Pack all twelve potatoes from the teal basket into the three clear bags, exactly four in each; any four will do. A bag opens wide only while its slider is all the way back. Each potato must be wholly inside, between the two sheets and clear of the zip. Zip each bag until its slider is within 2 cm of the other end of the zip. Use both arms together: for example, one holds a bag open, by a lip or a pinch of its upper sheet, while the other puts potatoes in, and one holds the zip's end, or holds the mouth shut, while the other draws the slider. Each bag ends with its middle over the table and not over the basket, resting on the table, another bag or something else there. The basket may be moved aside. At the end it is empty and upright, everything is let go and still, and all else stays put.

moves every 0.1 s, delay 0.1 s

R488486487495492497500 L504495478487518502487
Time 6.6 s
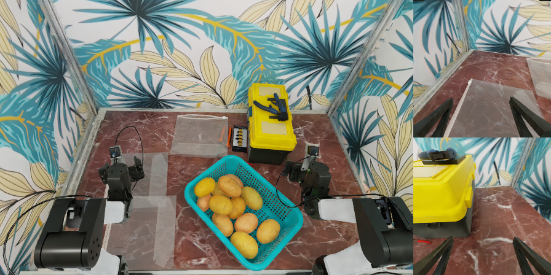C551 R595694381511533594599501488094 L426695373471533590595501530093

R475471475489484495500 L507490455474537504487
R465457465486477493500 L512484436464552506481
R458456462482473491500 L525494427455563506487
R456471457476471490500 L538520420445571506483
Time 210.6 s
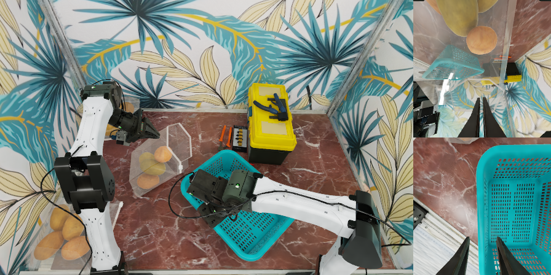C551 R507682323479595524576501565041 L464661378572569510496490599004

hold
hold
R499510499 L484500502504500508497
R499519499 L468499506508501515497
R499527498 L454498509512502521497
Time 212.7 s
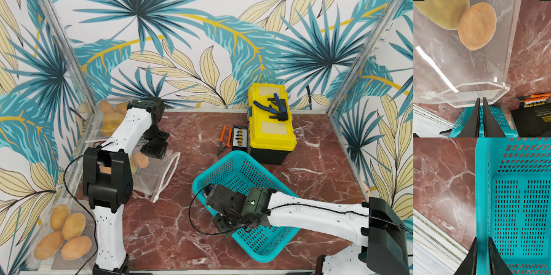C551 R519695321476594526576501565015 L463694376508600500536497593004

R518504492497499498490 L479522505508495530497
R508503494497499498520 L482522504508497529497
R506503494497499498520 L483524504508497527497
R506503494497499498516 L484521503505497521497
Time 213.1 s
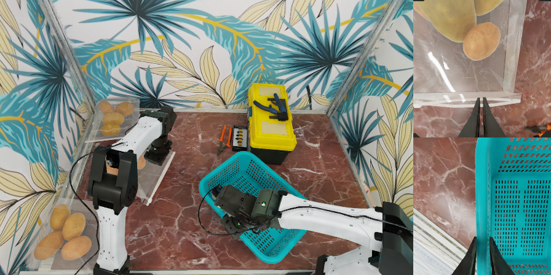C551 R523695321476594526576501565026 L460700377481598507534500594004

R506503495497499498500 L486518502502497514497
R504483496498499498500 L489516501500497507497
R502462498 L489516500499497506497
R485453505497505506500 L489516500499497506497
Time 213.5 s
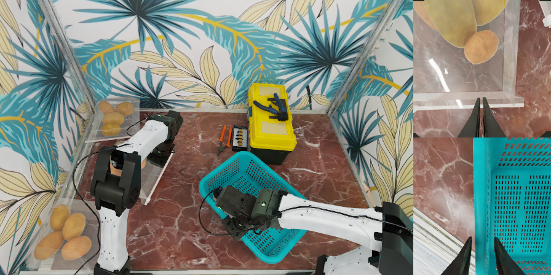C551 R525695319479595523576501565033 L459702377472596511534499594004

R470454510494510512500 L489516500499497506497
R457472514490517517500 L489516500499497506497
R447488516485522519500 L489516500499497506497
R439494518484524522500 L489516500499497506497
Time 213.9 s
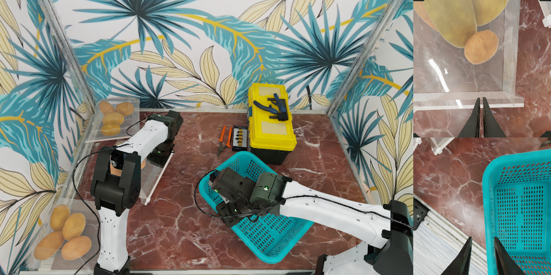C551 R516682324470593522581512558033 L459702377472596511534499594004

R431490521484526526500 L489516500499497506497
R425483524485527529496 L489516500499497506497
R423480526486528531500 L489516500499497506497
R428484524486528531500 L489516500499497506497
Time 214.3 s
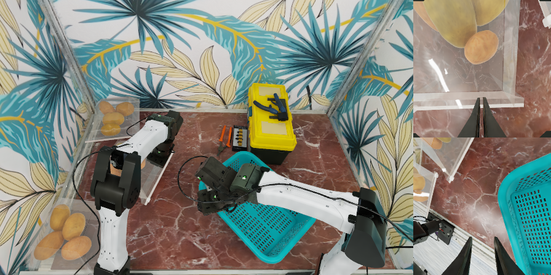C551 R500683329458589516587536533031 L459702377472596511534499594004

R435487522486528531500 L489516500498497506497
R443494520488523526500 L489516500498497506497
R446500520491518522500 L489516500498498506497
R452511517494514518500 L489516499498498506497
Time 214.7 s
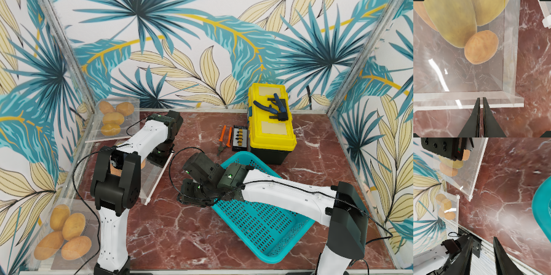C551 R485683334443580518582557505030 L459702377472595511534499594004

R456516515496512516500 L489516499498498506497
R461517514497511516500 L489516499498498506497
R465521512497510514500 L489516499498498506497
R467526510497509513500 L489516499498498506497
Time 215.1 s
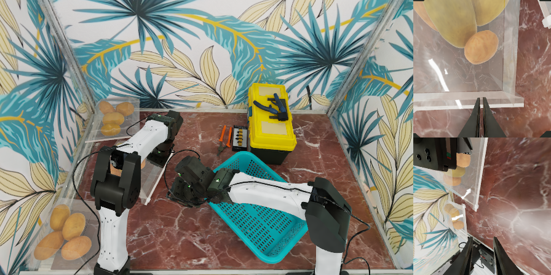C551 R476691339437575521575566491030 L459702377472595511534499594004

R467526509497509513500 L489516499498498506497
R468526507497509513500 L489516499498498506497
R467525506497509514500 L489516499498498506497
R473514504499506511500 L489516499498498506497
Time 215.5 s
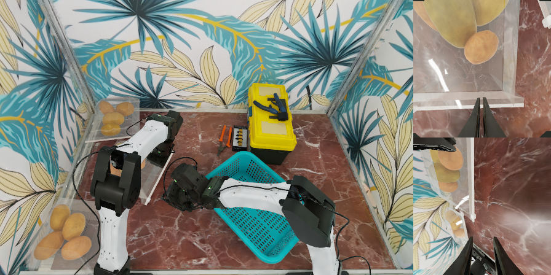C551 R470702341433571523568570481030 L459702377472595511534499594004

R480505503500504509500 L489516499498498506497
R486496502502502507500 L489516499498498506497
R488494501502502506500 L489516499498498506497
R491497500502501504500 L489516499498497506497
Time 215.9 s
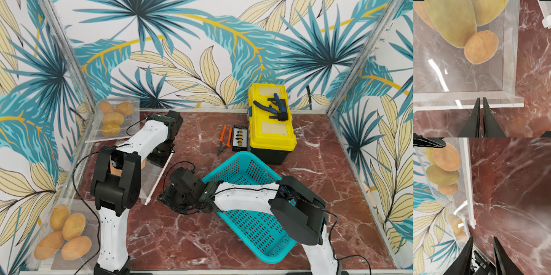C551 R466705342430567524564574477030 L459702377472595511534499594004

R492499499501501503500 L489516499498498506497
R493500499 L489516499498498506497
R496502500 L489516499498498506497
R498503501 L489516499498498506497
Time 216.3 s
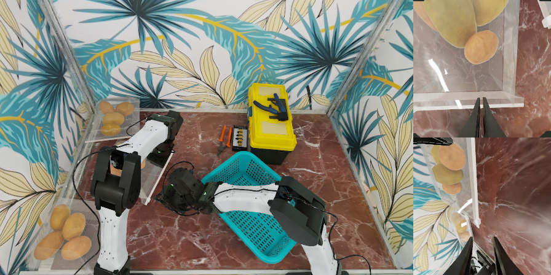C551 R464704342428565525561576478030 L459702377472595511534499594004

R500502502 L489516499498498506497
L489516499498498506497
L489516499498498506497
L490516499498498506497
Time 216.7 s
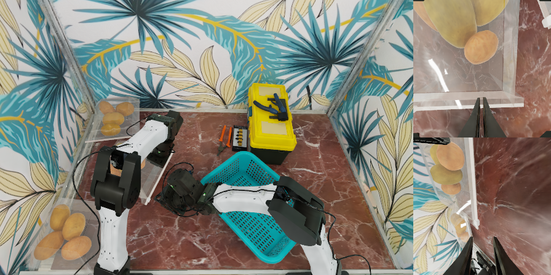C551 R464704342429565526561576477030 L459702377472595511534499594004

L489516499498498506497
R488502503502500504500 L489516499498498506497
R476506505504501507500 L489516499498498506497
R469510507504501507500 L489516499498498506497
R466509508503501506500 L490516499498498506497
R475497507503500505500 L490516499498498506497
